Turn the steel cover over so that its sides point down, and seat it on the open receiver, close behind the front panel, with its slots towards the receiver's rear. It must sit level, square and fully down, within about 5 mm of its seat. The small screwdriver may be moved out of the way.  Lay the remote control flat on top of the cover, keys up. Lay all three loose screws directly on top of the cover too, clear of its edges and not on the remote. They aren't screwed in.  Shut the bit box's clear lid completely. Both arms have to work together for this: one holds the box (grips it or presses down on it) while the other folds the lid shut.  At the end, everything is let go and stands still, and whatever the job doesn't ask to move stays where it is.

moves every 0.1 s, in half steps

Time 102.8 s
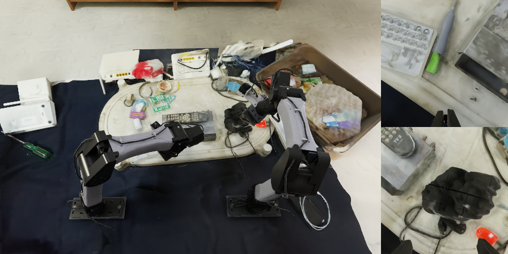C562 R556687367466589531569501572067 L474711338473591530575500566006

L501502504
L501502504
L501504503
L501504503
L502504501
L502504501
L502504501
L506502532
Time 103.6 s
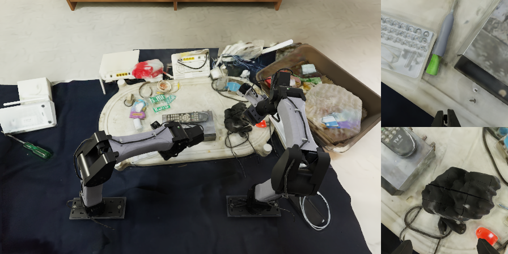C562 R556687367466589531569501572067 L474711339473591531575499566006

L508502560
L508504560
L497512569
L495514566495504507495
L499512568496504505495
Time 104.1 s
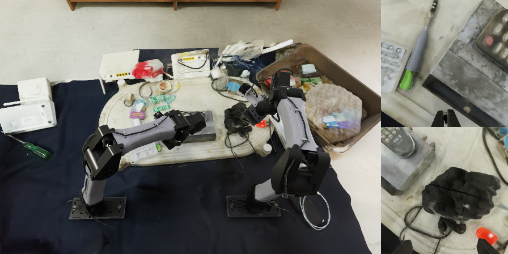C562 R556687367466589531569501572067 L478709351476591533574495567006

L494512553495504507495
L492516542495506509495
L492522533493506508495
L492526529493504508495
L490526528493504508495
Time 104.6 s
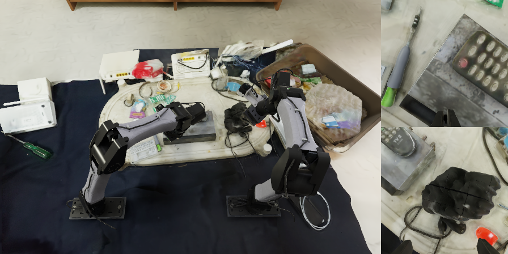C562 R556687367466589531569501572067 L479710359476591533574495567006

L489524524494504506495
L490520516495504507495
L490524511496502505495
L493528508496502505495
L493534508496502505495
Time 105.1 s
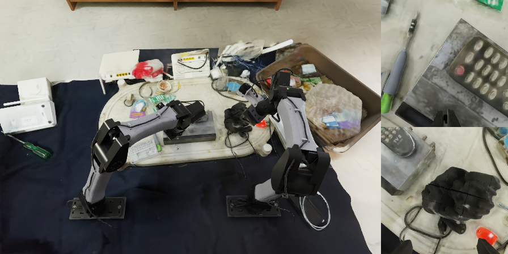C562 R556687367466589531569501572067 L478711360475591533574496567006

L493534508496502505495
L493532508
L493530508
L495528509
L495528509
L495528509
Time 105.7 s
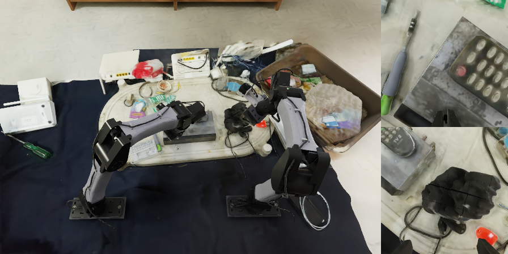C562 R556687367466589531569501572067 L478713361474591532575498566006

L495524509
L496516505
L497508501
hold
hold
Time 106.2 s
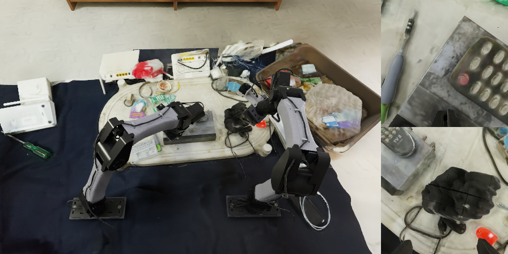C562 R556687367466589531569501572067 L478716361473591532575499566006

hold
hold
L500498500500500500522
L500498500500500500522
L500498500500500500517
hold
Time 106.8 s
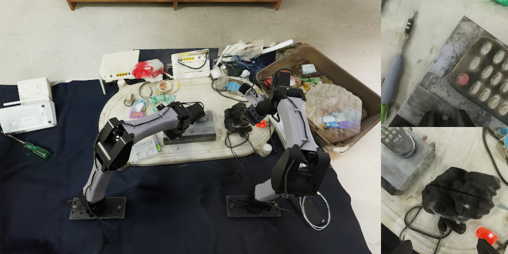C562 R556687367466589531569501572067 L478716362473591532575499566026

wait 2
L502474488500502500500
L504450478500506500500
L508446460500520500500
L511444446500534500500
L516446436501546498500
L522456438502550494500
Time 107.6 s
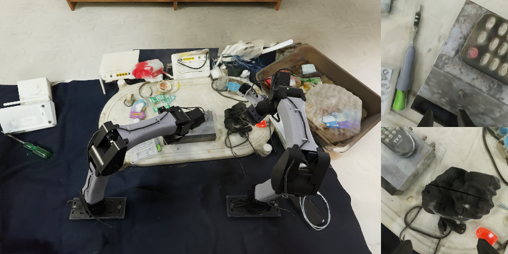C562 R556687367466589531569501572067 L477712353475591533584503554026

L528466446503552492500
L531474449503552491500
L536476451504554489500
L538478454505554487500
L535496479503548486500
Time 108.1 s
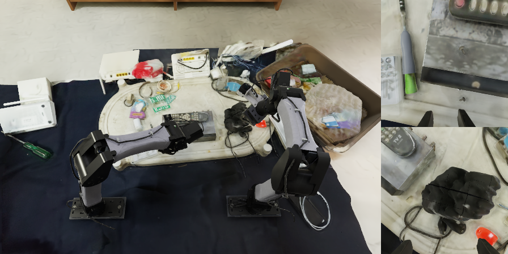C562 R556687367466589531569501572067 L479712343484591539597506525026

L534516501503540486500
L531530520501526485500
L532532524502516484500
L529524525502508484500
L524530517498506487500
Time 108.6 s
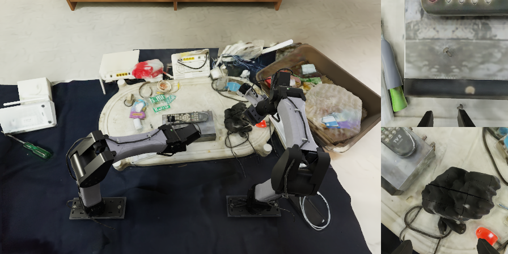C562 R556687367466589531569501572067 L480717345491590542599504513026

L521534507497504490500
L520534503497504490500
L518522502497502490500
L518518502497502490500
L518518502497502490500
